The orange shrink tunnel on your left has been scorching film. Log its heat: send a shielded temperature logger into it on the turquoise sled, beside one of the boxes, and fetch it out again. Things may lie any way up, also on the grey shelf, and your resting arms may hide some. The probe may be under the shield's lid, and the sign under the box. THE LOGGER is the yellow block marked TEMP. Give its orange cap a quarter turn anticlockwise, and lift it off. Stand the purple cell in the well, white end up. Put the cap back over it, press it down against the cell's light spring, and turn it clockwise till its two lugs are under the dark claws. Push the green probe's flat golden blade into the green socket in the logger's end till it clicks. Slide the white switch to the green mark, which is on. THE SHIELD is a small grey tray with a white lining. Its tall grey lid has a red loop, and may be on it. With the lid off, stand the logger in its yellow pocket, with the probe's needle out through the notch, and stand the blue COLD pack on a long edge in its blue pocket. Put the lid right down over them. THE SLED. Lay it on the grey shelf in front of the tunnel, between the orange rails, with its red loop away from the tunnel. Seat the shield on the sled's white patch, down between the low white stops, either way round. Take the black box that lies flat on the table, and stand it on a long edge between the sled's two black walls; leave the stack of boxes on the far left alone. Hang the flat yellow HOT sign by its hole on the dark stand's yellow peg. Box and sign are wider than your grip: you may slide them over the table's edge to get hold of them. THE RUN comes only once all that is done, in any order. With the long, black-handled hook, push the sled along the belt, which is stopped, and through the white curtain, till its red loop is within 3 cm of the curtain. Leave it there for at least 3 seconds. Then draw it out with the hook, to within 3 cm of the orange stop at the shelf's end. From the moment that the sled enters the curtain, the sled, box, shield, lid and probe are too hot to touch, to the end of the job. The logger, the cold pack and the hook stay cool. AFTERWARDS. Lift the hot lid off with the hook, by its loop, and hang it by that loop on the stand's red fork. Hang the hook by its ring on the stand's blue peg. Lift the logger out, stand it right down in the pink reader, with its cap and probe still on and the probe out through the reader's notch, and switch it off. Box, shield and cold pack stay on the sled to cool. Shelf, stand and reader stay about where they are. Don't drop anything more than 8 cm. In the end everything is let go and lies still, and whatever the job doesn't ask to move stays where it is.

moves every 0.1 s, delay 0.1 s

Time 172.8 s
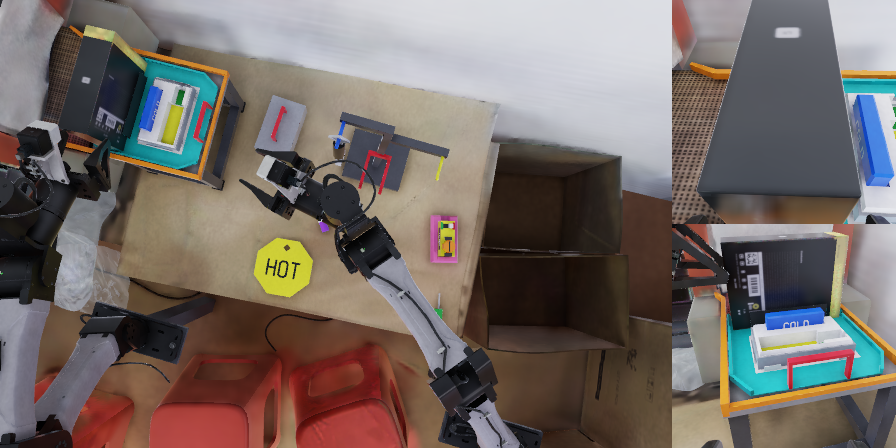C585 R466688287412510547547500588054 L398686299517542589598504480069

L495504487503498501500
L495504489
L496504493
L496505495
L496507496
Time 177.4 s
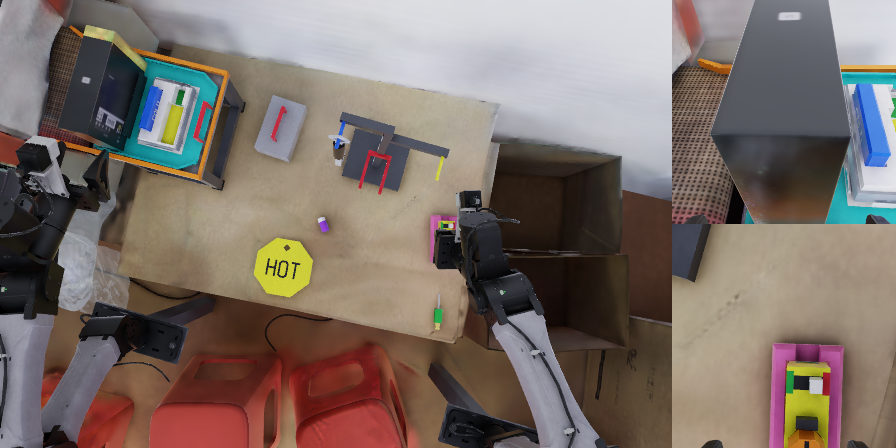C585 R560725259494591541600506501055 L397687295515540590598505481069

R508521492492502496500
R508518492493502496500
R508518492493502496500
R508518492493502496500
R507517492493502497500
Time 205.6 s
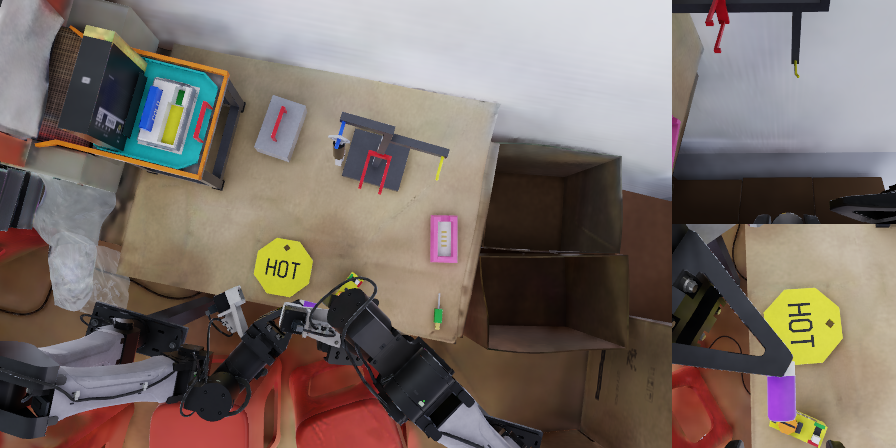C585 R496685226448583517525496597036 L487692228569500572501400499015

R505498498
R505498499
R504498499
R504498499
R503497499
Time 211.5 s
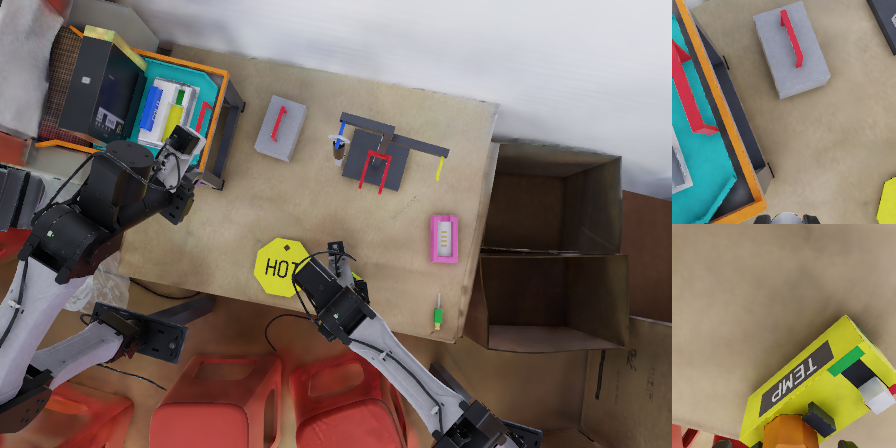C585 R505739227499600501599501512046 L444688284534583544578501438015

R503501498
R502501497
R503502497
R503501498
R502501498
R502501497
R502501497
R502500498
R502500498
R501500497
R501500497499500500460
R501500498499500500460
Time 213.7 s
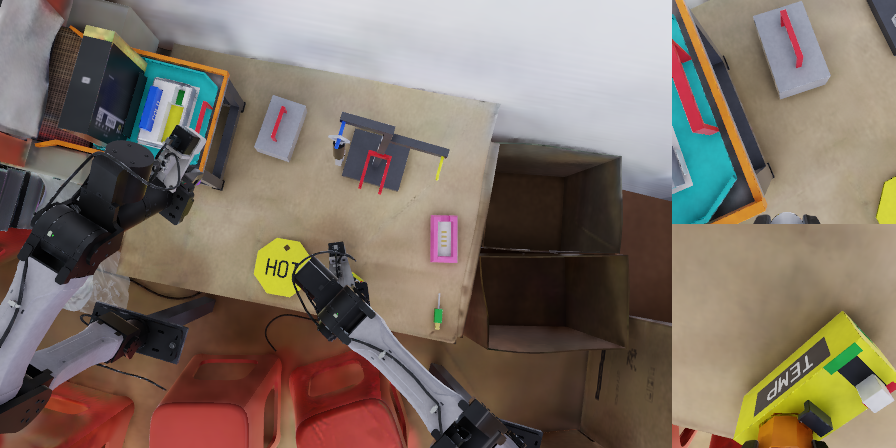C585 R506739226500600500599500513023 L444688284534583544578501438015

R500500500500455500490
R500500500500452500490
R500500500500452500490
R500500500500452500490
R500500500500451500490
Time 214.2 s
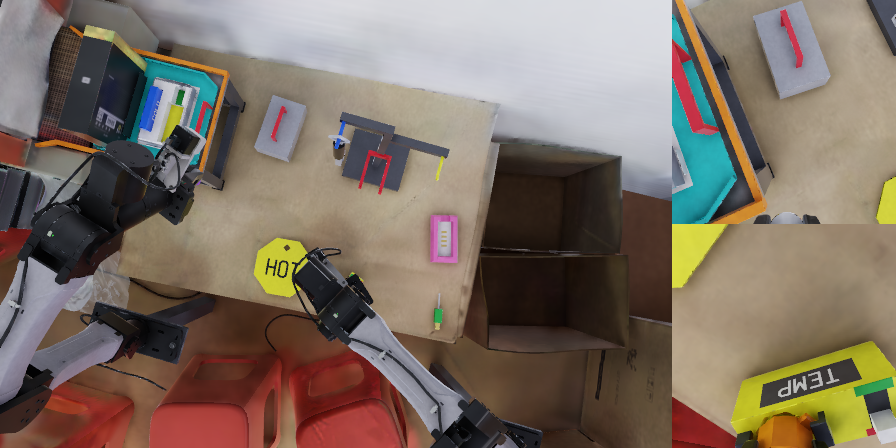C585 R506739227500600500582500558023 L444688284534583544578501438015

R500500499500451500490
R500500499500451500490
R500500500500452500490
R501500500500452500490
R501500500500452500490
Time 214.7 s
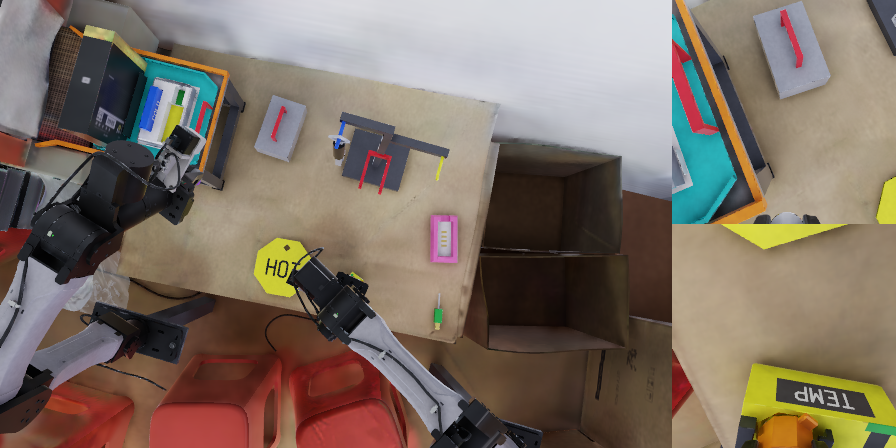C585 R505739227500600500538500592023 L444688284534583544578501438015

R500500499500456500490
R500500499500460500490
R500500499500472500490
R501500500500483500490
R504491497499491499490
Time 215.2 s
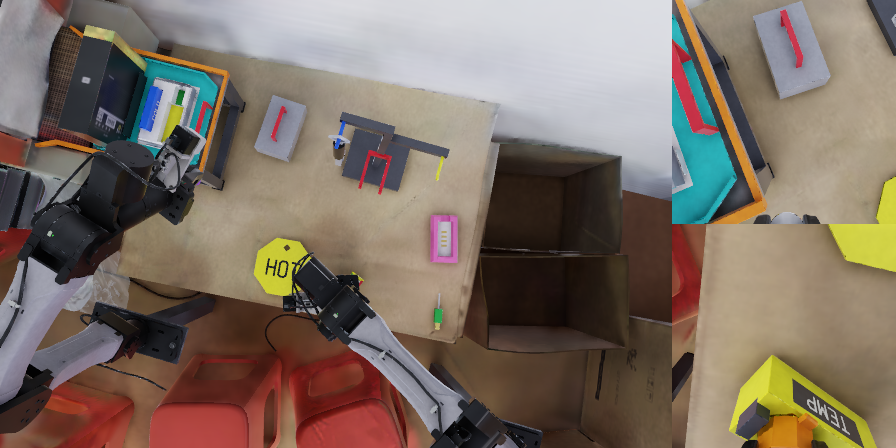C585 R505739226500600499495501600023 L444688284534583544578501438015

R507481494498495497490
R503473497499497499490
R497465503502498502490
R495471505503498503490
R497480503502498502490
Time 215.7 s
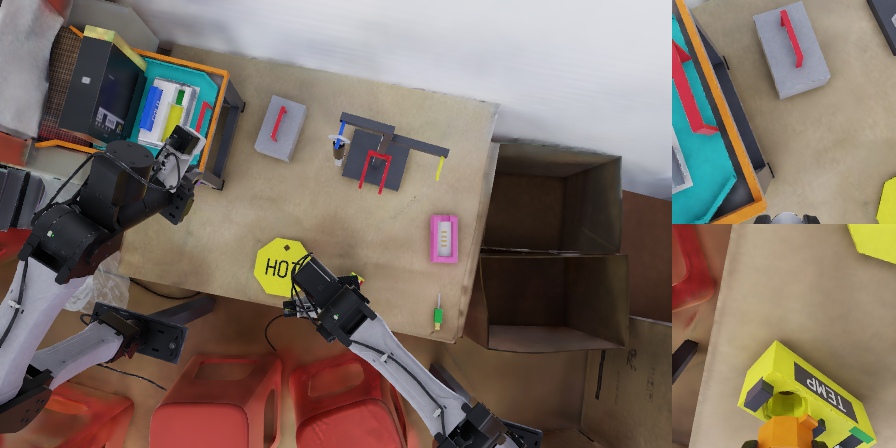C585 R506735226502600498490502599023 L444688284534583544578501438015

R500486501
R499487502
R497487503502499502490
R496487503503499502490
R497490503502499502490
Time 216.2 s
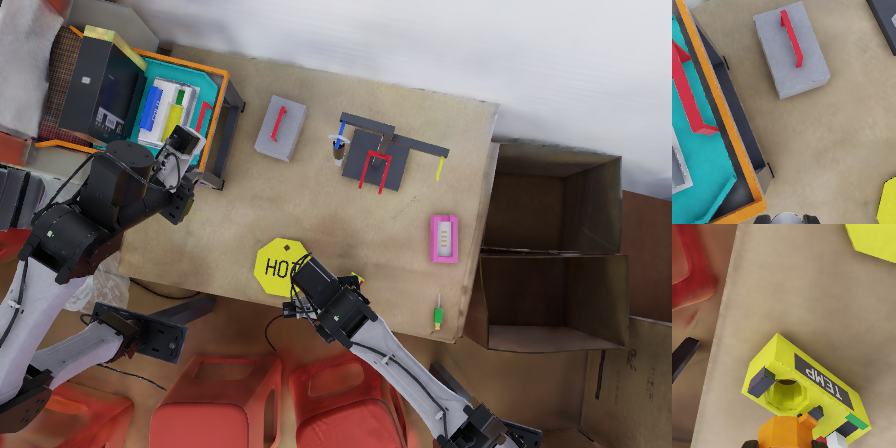C585 R506733226502600498489502599023 L444688284534583544578501438015

R499493502
R500494501
R499495501
R500496500
R500496500
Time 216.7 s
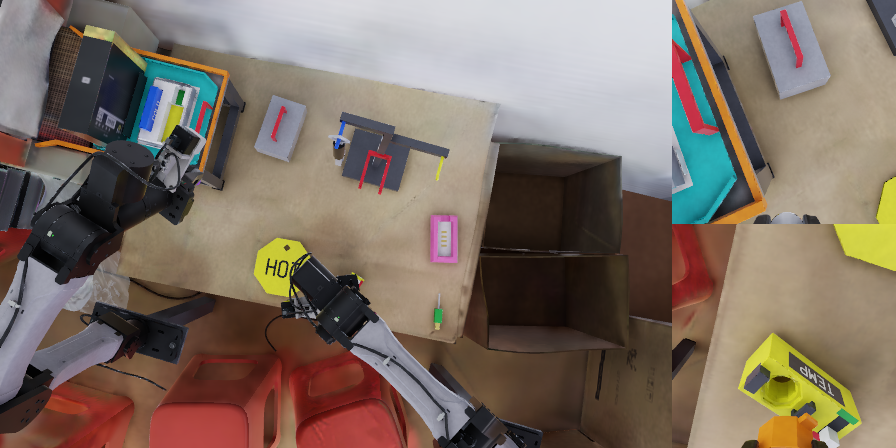C585 R505731226501600499488502599023 L444688284534583544578501438015

R500497500
R500497500
R500497500
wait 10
R504490501494499516490 L513505493504495500490
R507478503488497532490 L526509486508489500490
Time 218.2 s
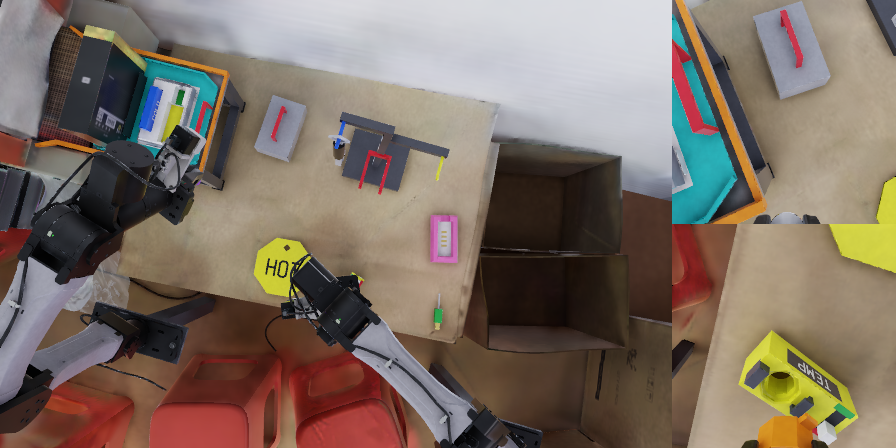C585 R505730226500600499488501599023 L444688284534583545578501438015

R520477507487499544490 L539519472510488499490
R525480515491501550490 L541525468510487498490
R525497512497500551490 L541528467511486497490
R519508510502498552490 L543528468512486495490
R520516509508498552490 L544527467512486492490
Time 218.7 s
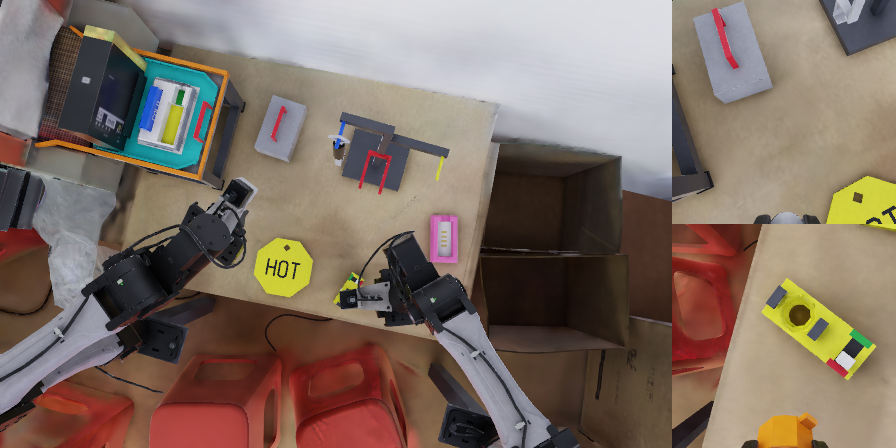C585 R523727226458589485493513599023 L464697267534578552578507438015

R524516511513501552490 L546529468512487490490
R526514509514505545490 L547533468512487489490
R526512507513507538490 L548536466512488489490
R512501509513503527490 L547536465512489487490
R500494509511500519490 L547534465512490485490
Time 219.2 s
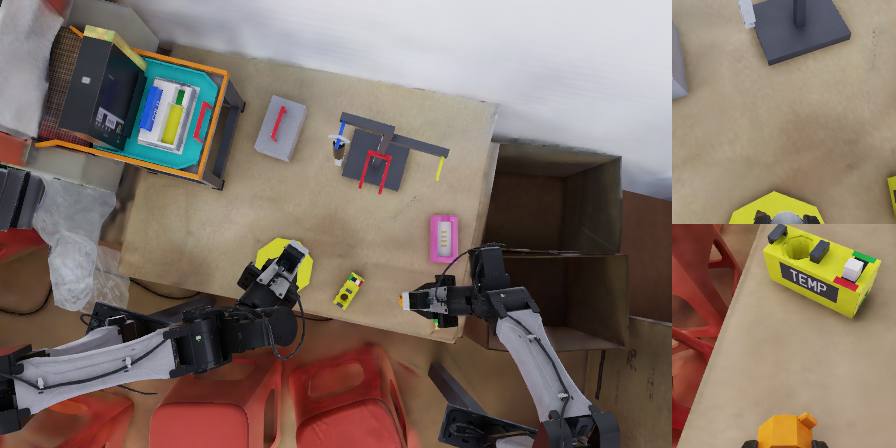C585 R540739224421562494500510600023 L486708246542567562580504441015

R492493508509498512490 L543533467511491484490
R492496504504498509490 L540532469510492484490
R493499501502498507490 L534533472509494486490
R494499500501499507490 L530534473507496489490
R495501500500499505490 L518528486506496492490
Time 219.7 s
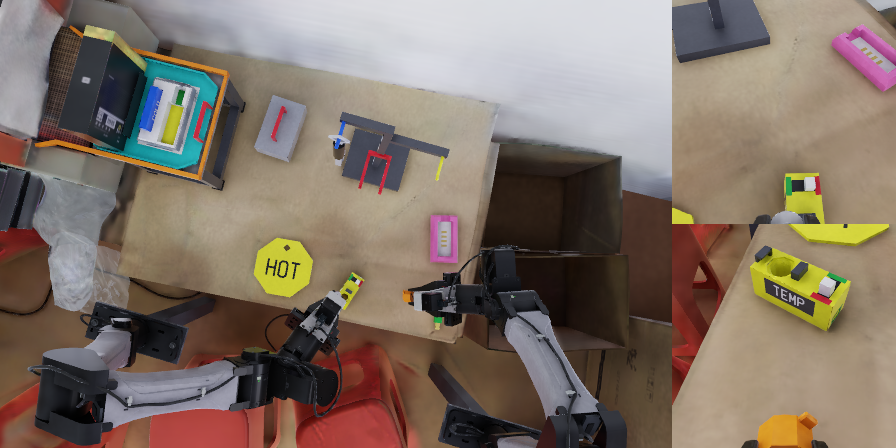C585 R540736227416554499499500600023 L504720228552553567580496441015

R497503499499499503490 L508522498505495495490
R498504499 L499518507504494498490
R499503499 L493524509504495502490
L491526509504495505490
L489525509504496506490
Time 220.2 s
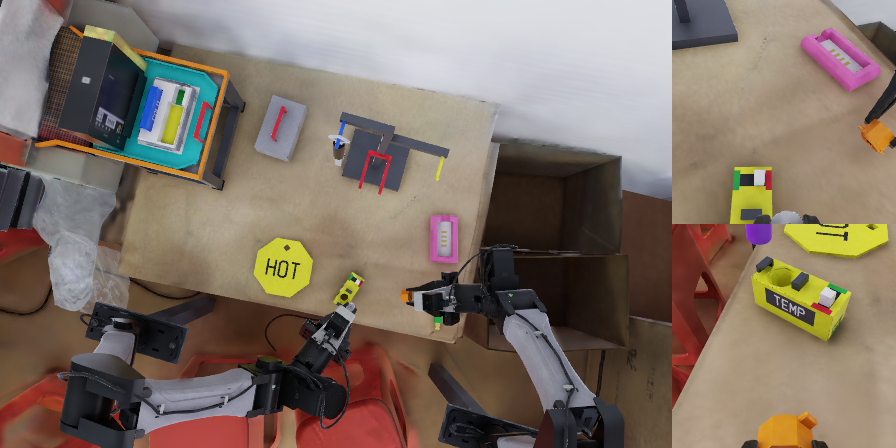C585 R540737227414551498498500600023 L510725223557548567580490440015

L489521509504496506490
L489518509504496505490
L489518509504496506490
L489519509504496506490
L490517508504496506490
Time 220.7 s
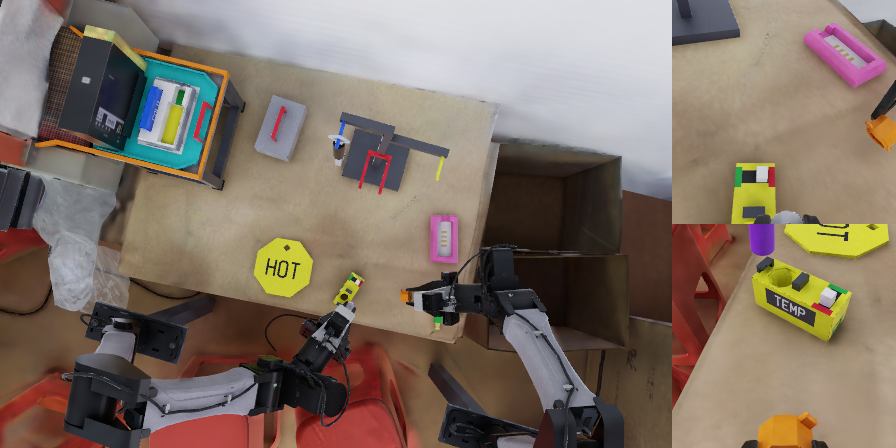C585 R539737227414551498498500600023 L509727223556548568580491441015

L492512506503497504490
L495504505502498502490
L497501503
L499500502
hold
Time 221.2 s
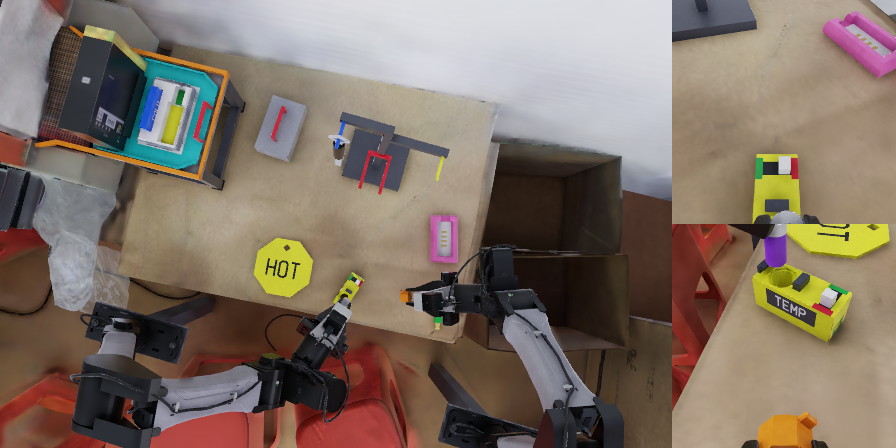C585 R539737227414551498498500600023 L507731225552547571582496443015

hold
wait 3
L499503501
L499505502501499501490
L499508503501499502490
L499510503
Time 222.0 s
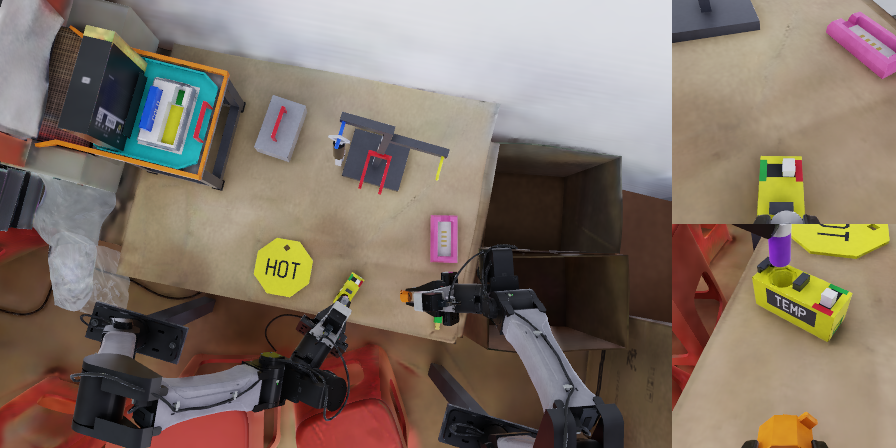C585 R539737227414551498498500600023 L507731225551547572582497443015

L500508502501499502490
L500504501
hold
hold
hold
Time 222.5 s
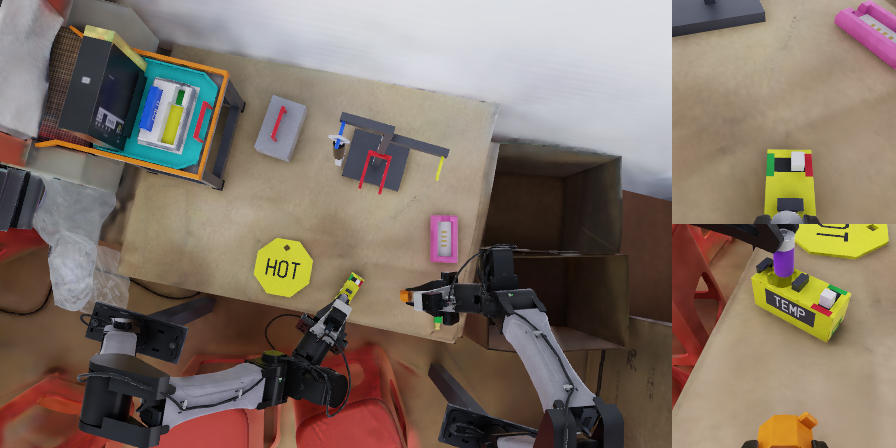C585 R539737227414551498498500600023 L506734226549548573583499444015

hold
L502502499
L502504499500501501490
L502505498
L503504498
L503503498
L503501498
L503501498
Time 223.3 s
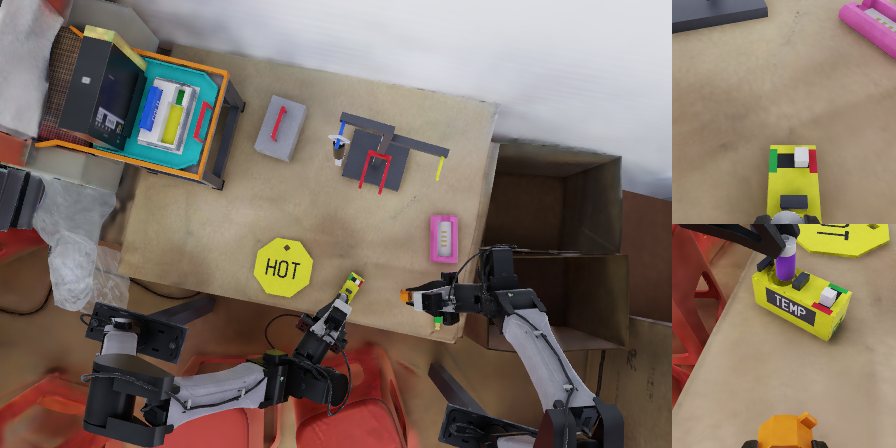C585 R539737227414551498498500600023 L506735226548548573583501444015

L503501498
L503501498
L503501498
L503501498
L502501498
L502501498
L501500498
hold
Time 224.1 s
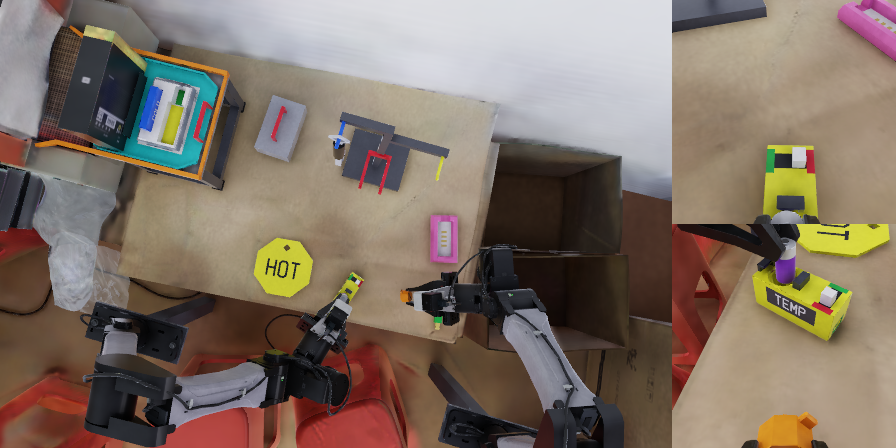C585 R539737227414551498498501600023 L506736226549548573583500444015

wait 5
L501502499499500501490
L501505499
L501507499500500502490
L501509499
L502506500
L502502500
L503499499
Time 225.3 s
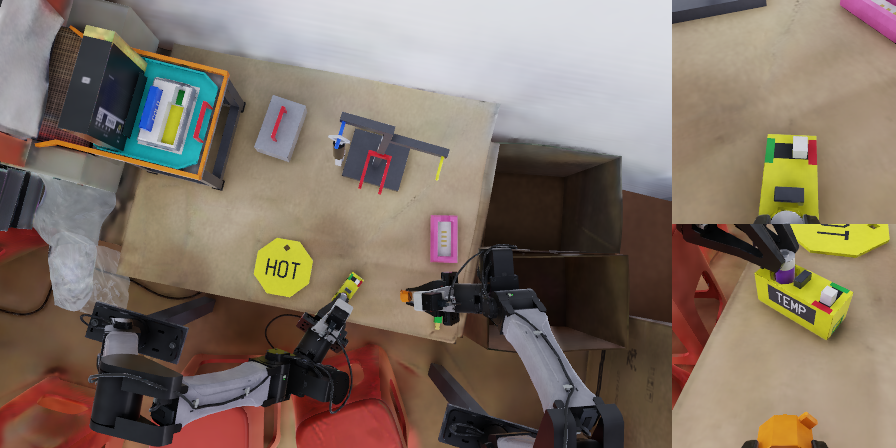C585 R539737227414551498498501600023 L506738226548549573583502444015

L503499499
L503499499500500500518
L503499500500500500518
L503498499500500500516
L502498499
L502498499
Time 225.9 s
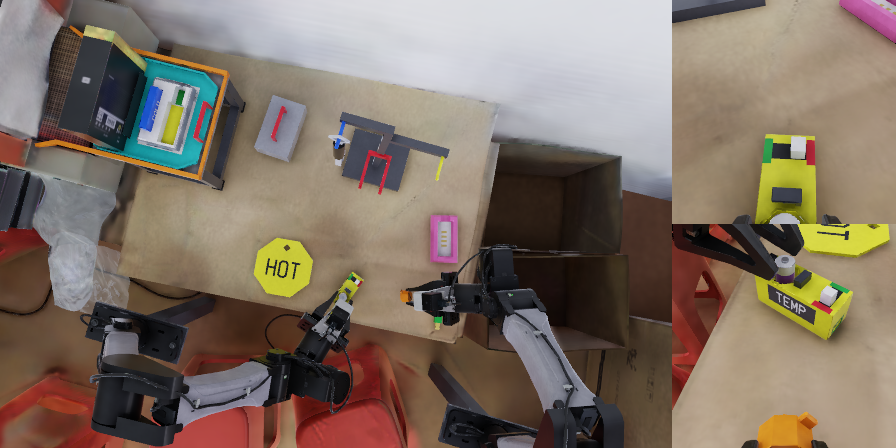C585 R539737227414551498498501600023 L507738226548549573583502444032

L500500500
hold
L498502501
L496491498499500499500
L495480496499501496500
L494471494499502494500
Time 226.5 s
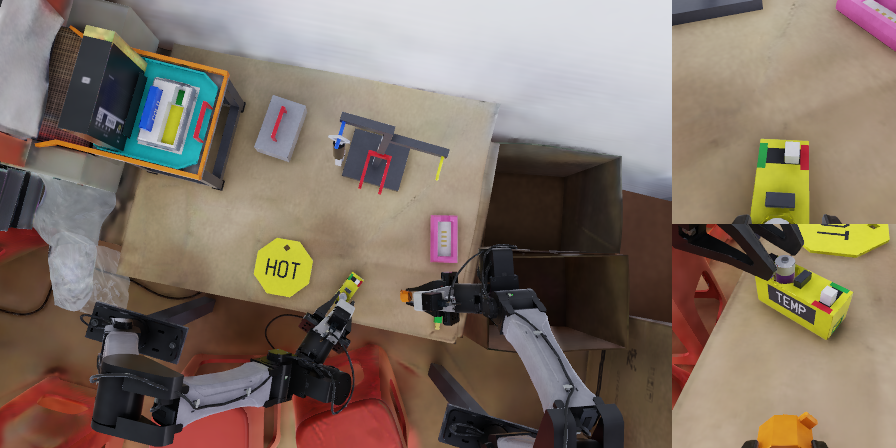C585 R539737227414551498498501600023 L507738226548549573583502444032

L493461493498502491500
L492466494498502492500
L492477496499501495500
L492491498
L491497499
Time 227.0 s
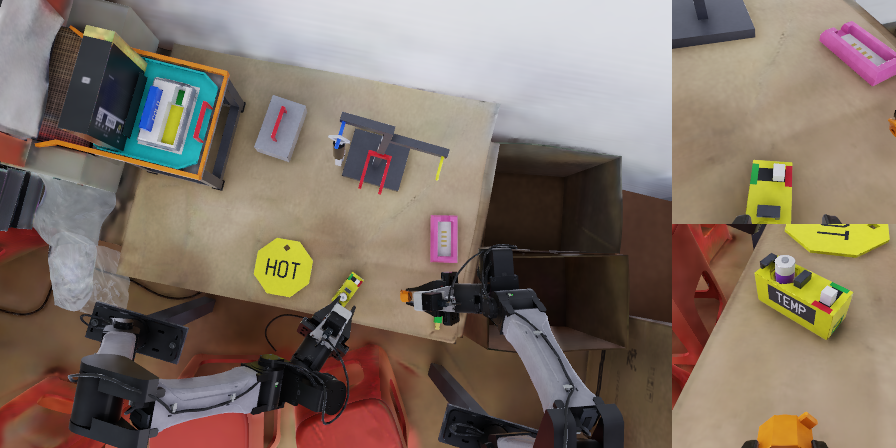C585 R539737227414551498498501600023 L508729224553546571582494443032

L491497499
L491497499
L493495499
L497492500
L499493500
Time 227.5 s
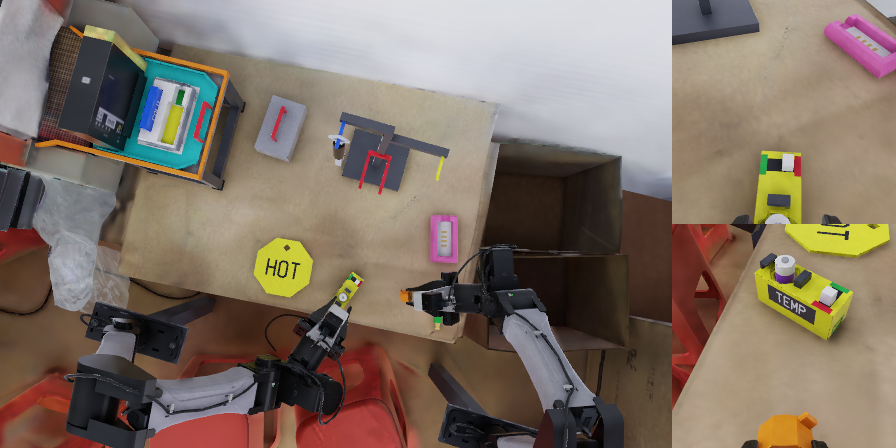C585 R539737227414551498498501600023 L506729224553546571582496442032

L499498501
hold
L499502501
hold
hold
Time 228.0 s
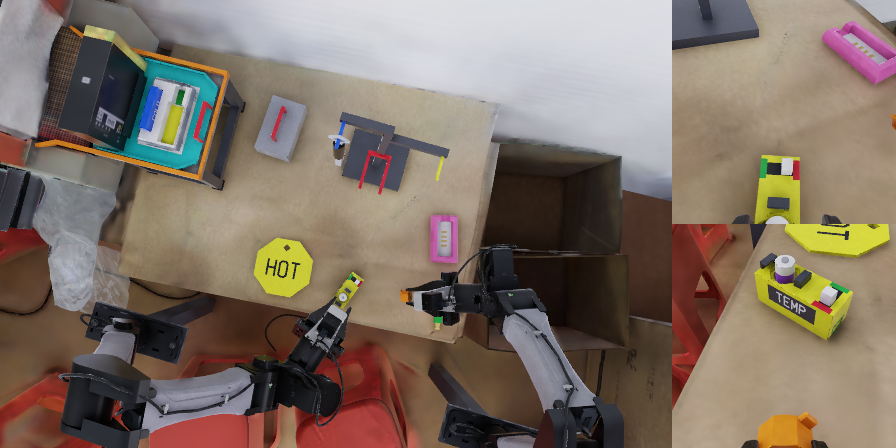C585 R539737227414551498498501600023 L505728224553546571582495442032

hold
R509497494494502496490 L482502484503495499500
R518494488487504491490 L463503468506491498500
R504485489486500479490 L454515453510493497500
R487476492487495468490 L452523450513495496500
R473471496492492460490 L458535461514498497500
R467472493494492456490 L464546468516500500500
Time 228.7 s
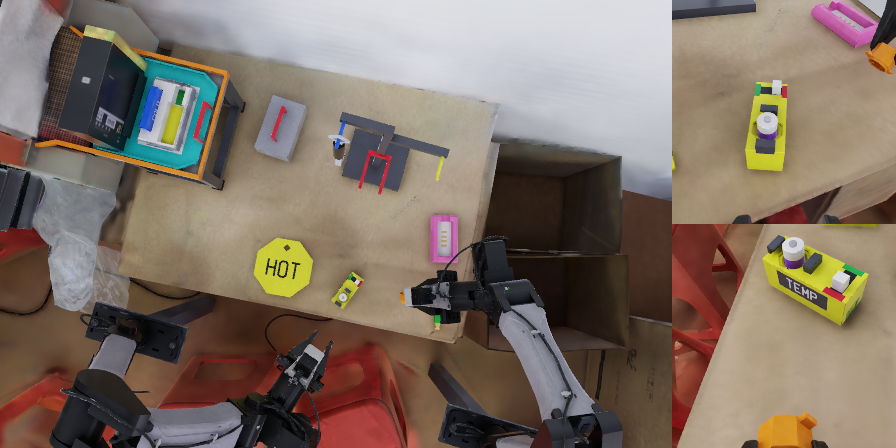C585 R537734226426566489495512599023 L495732205555541572581493442032

R472480493497497453490 L474537487513499502500
R476488496501501451490 L484519500510498501500
R476501499506503453490 L492503508507497499500
R477508500511503455490 L495501510507497499500
R474510503516502464490 L495502509507497501500
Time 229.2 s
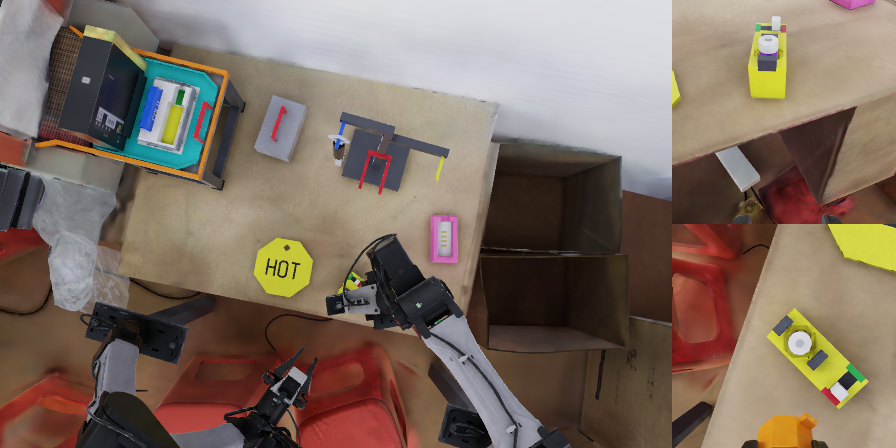C585 R514724226468594487486509599023 L488742196557536574580497440032

R468508507519501473490 L495502509507498502500
R484511509515502482490 L496504508506498503500
R499513511510504489490 L498504506505499503500
R514515509505505492490 L499503504503499502500
R517517509503505493490
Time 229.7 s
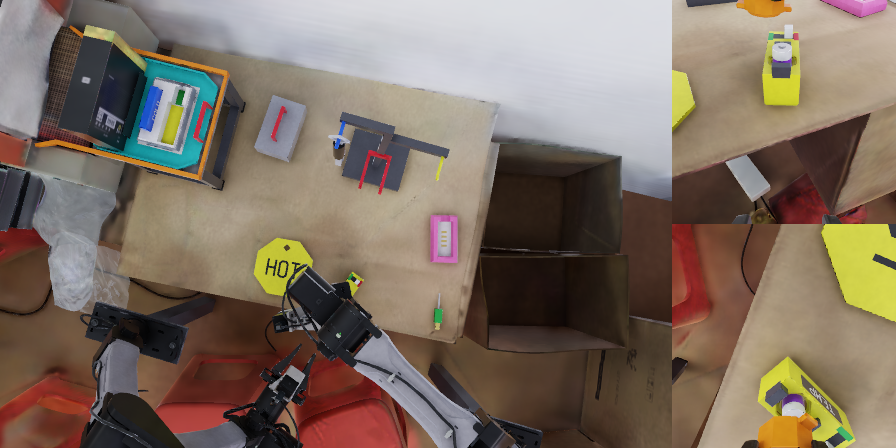C585 R500727223492600500482498598023 L487742199555532577581501441032

R514515508502505495490
R510510511503504497490 L502499499
R507507512504504498490 L502499499
R507506512504504498490 L502500499
R506506512504504499490 L502500498
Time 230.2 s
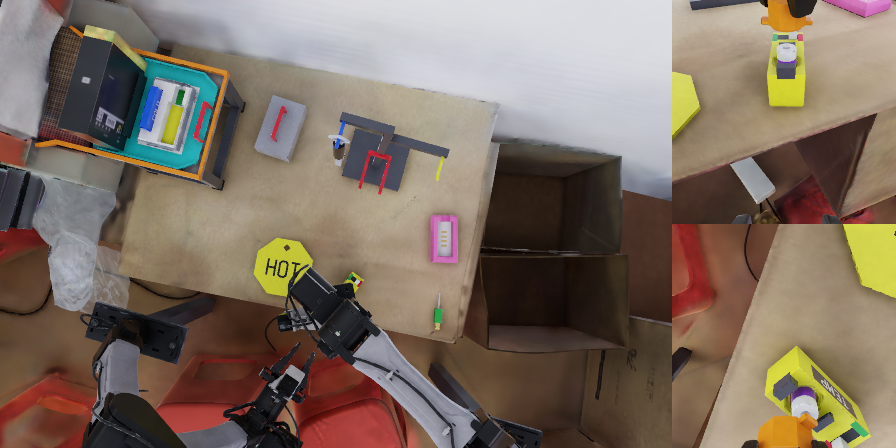C585 R503730223496600500483500598023 L486742199555532577581502442032

R506506512503504499490 L502499498
R505505511503503499490 L502499498
R503502508502502500490 L501499498
R501502504 L501500499
R500502500
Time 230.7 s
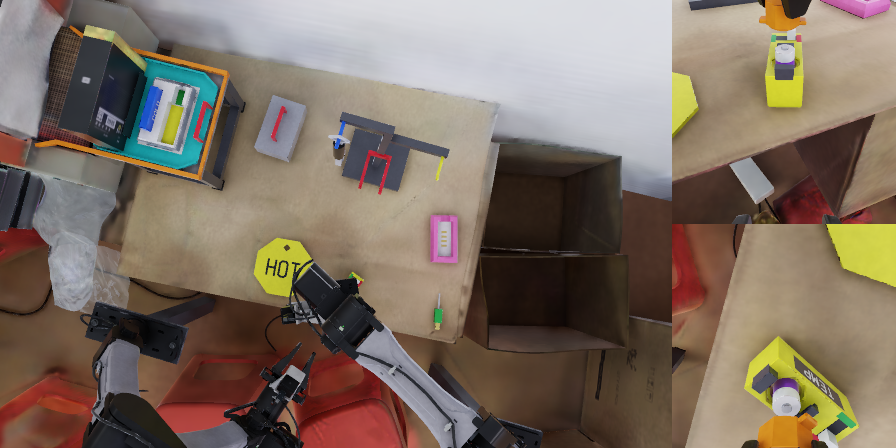C585 R504731226497600502486497599023 L487742199555532577581502442032

hold
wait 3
R501503500499500499490
R501506501
R502506501
R502507501499501498490
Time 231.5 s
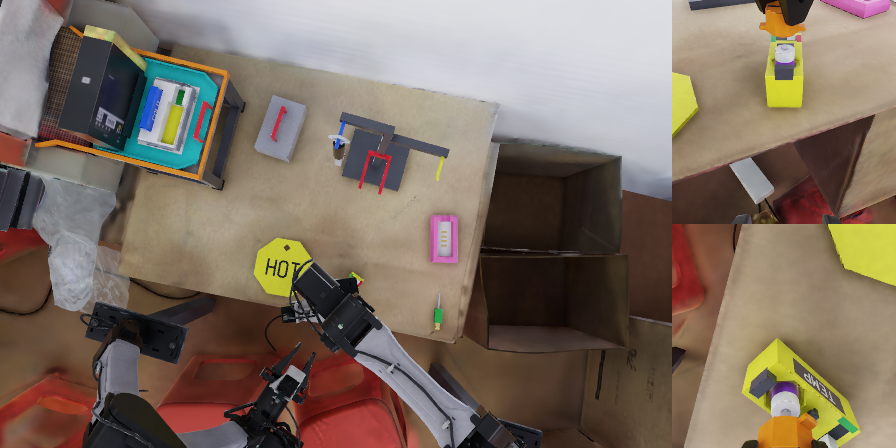C585 R504732226497600502486498599023 L487742199555532577581502442032

R502506502
R502506502
R501503502
R501500502
R501500502
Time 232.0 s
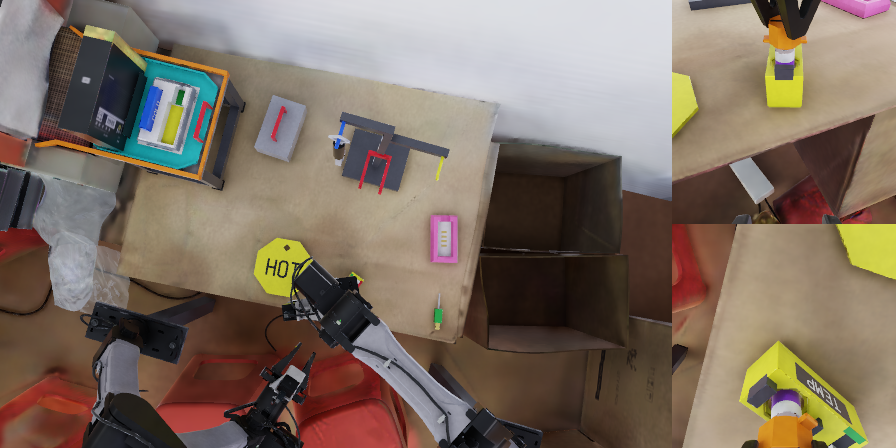C585 R505735226499600501487499599023 L487742199555532577581502442032

hold
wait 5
R500501499499500499490
R499503499
R499505499
R499504499498500499490
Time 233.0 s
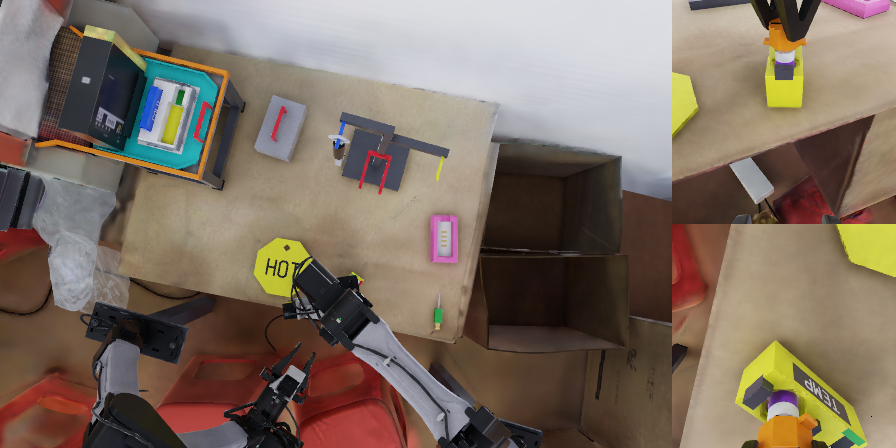C585 R505736226500600501487499599023 L487742199555532577581502442032

hold
hold
R499498500
R498496500
R498495500
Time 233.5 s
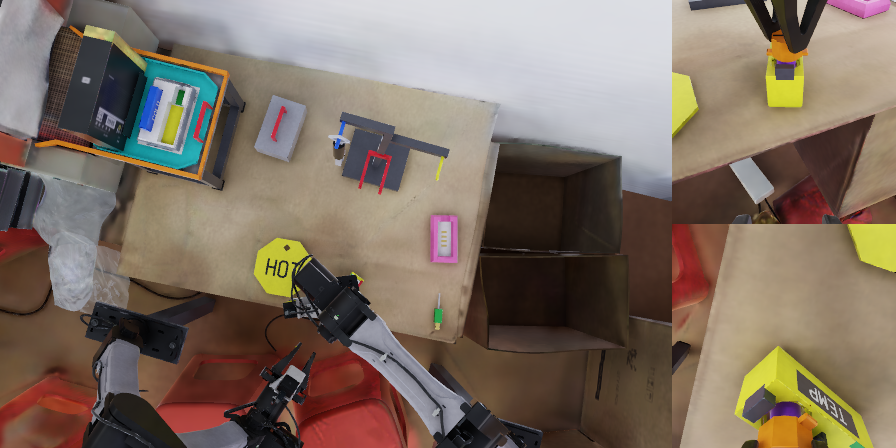C585 R505737226501600499487501599023 L487742199555532577581502442032

R499496500
R500498499
R501499498
R502500498
R502500498
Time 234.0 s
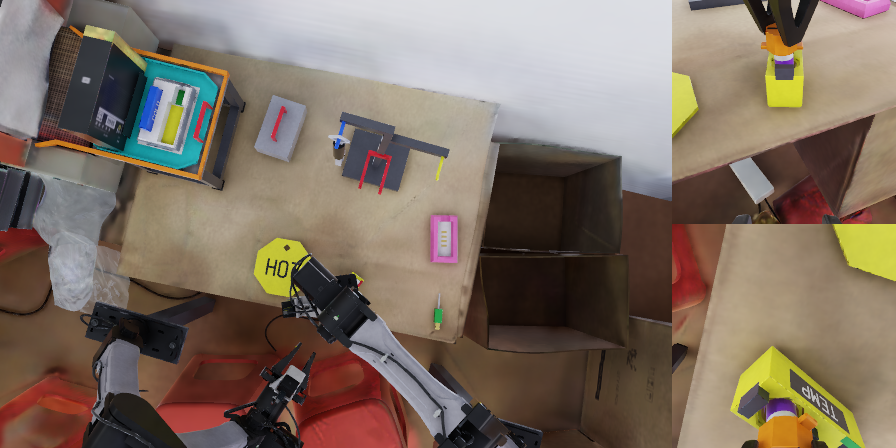C585 R505736227500600500487500599023 L487742199555532577581502442032

R501501498
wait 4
R500500498
R500501498
R500501498
R500501498
R501501498
R500501498
R500500498
hold
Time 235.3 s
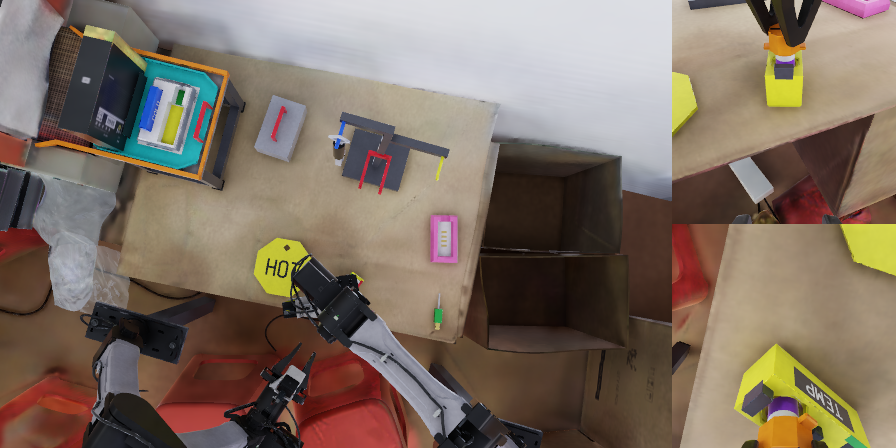C585 R505736226501600500487500599023 L487742199555532577581501442032

hold
R499502500
R499504501
R498506501
R498508501
R498510501500499500490
R498511502
R497509503
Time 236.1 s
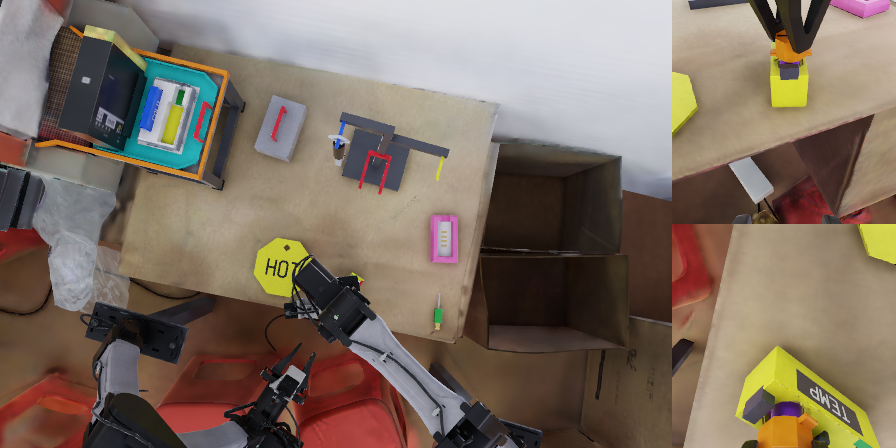C585 R506738225502600498487502599023 L487742199555532577581501442032

R496507504
R495505504
R495505504
R495505504
R495505505
R496504504
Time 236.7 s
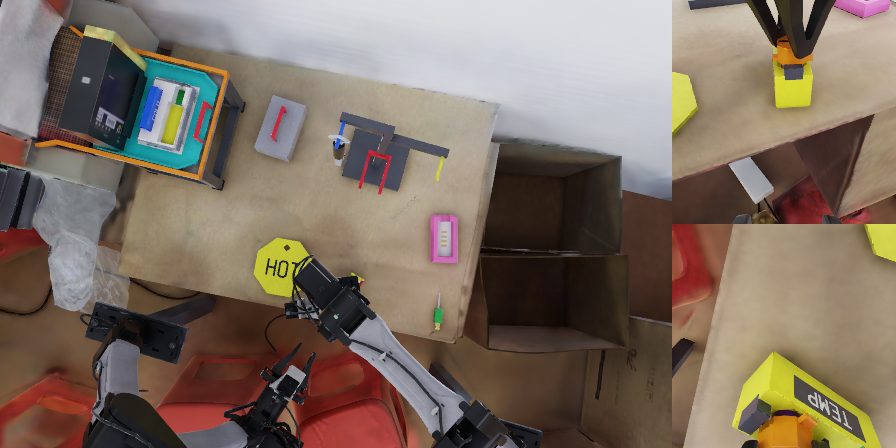C585 R506739225502600498487502599023 L487742199555532577581501442032

R497503503
R497502503
R497502503
R497502503
R497502503
R497502502
R497502502
R498502502
R498502502
R498502502
R498502502
R498502502
R499502502
R499502501
R499502501
R499502501
R499502501
R499501501500514500490
R499501501501528500490
R499501501501537500490
R500501501500540500490
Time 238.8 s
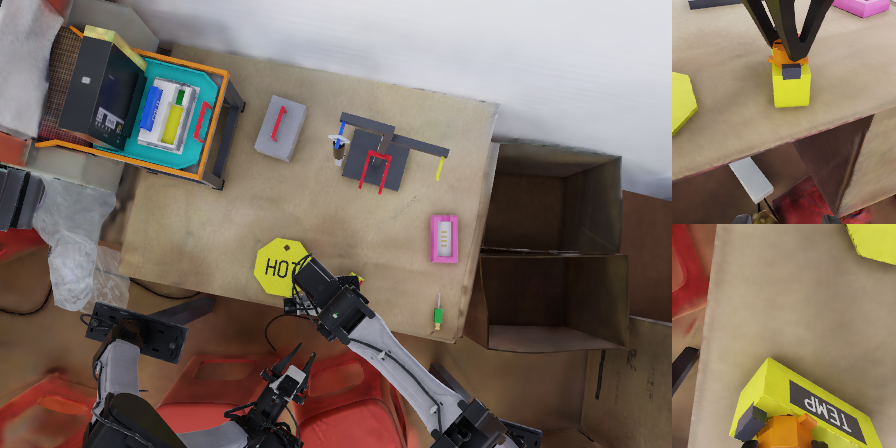C585 R506739226502600498498502600023 L487742199555532577581501442032

R501501501500541500490
R501500501500540500490
R501500500500539500490
R501500500500539500490
R501501500500537500490
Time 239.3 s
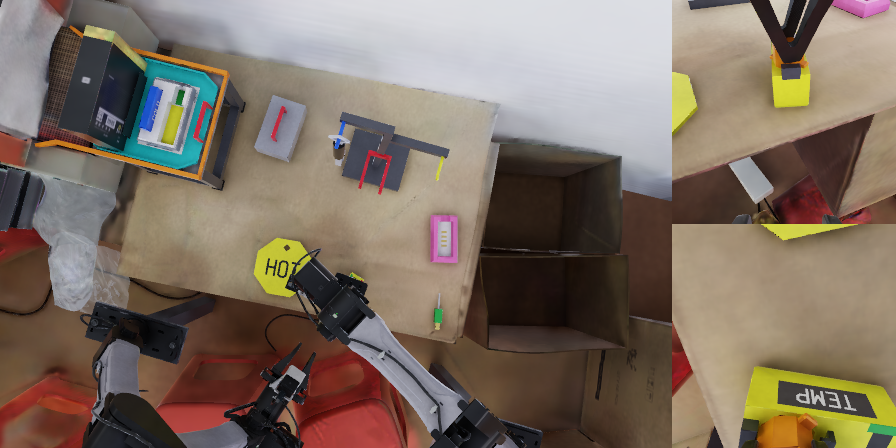C585 R506739226501600498540501592023 L487742199555532577581501442032

R501500500500536500490
R501500500500535500490
R502500499500534500490
R502500500500534500490
R502501500500534500490
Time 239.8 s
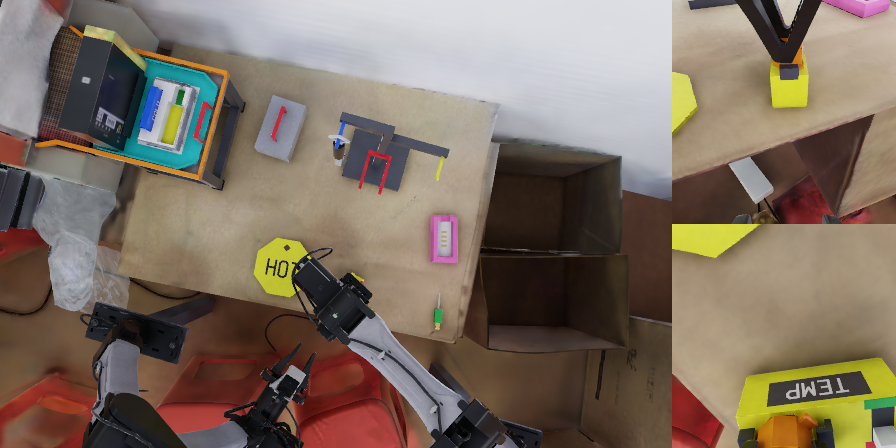C585 R506739226501600499571500570023 L487742199555532577581501442032

R502501499500534500490
R503500499499533500490
R503501499499533500490
R503501499499533500490
R504500499499530500490
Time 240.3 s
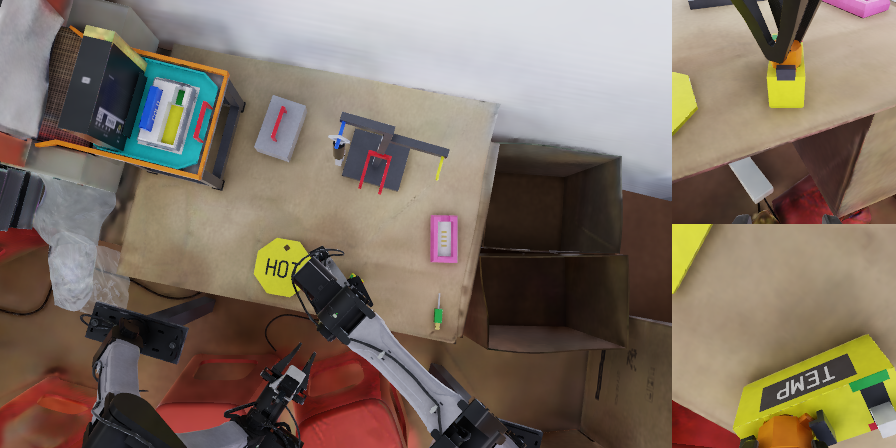C585 R506739226500600499591500542023 L487742199555532577581501442032

R504500499499527500490
R504501499499520500490
R504500498499514499490
R505500498499509499490
R505500498499507499490
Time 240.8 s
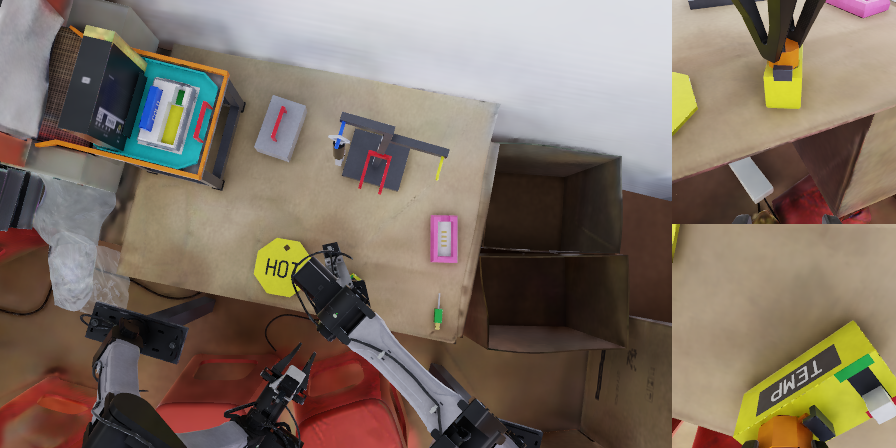C585 R506739226500600500598500521023 L487742199555532577581501442032

R505500498499505500490
R504500497498505500490
R504500497498504500490
R505501498499503499490
R505500498
